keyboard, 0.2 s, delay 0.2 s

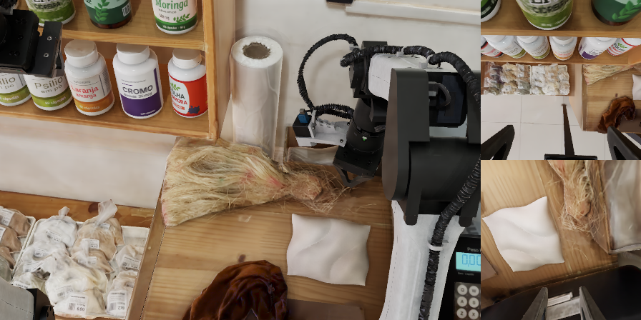R 189 731 598, -5 100 7, 40 -5 91, 31. L -276 455 550, 6 88 48, 99 0 -13, 94. Camera 871, 0 76 65, 100 0 0

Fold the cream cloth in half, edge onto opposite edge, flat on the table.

R> f9 w1 q2 x4
